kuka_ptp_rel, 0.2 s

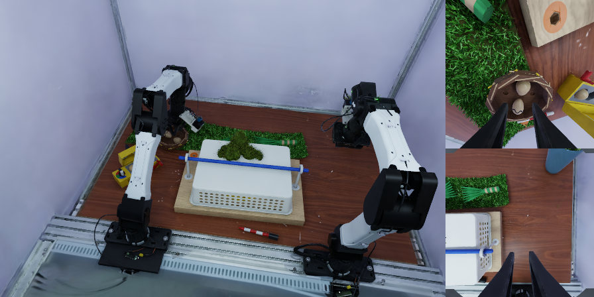R joints 2 74 76 -66 0 2, 292 -294 225, 43 0 -90, 0 -100 0, 26. L joints -4 139 128 -87 -5 106, 437 289 74, -12 8 -99, -93 35 14, 40. Camera -440 -13 882, 70 9 -71, 15 -99 1

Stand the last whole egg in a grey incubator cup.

L: PTP_REL {A1 -0.02, A2 -0.23, A3 -0.27, A4 0.19, A5 0.00, A6 -0.07}
L: GRIP(40.9)
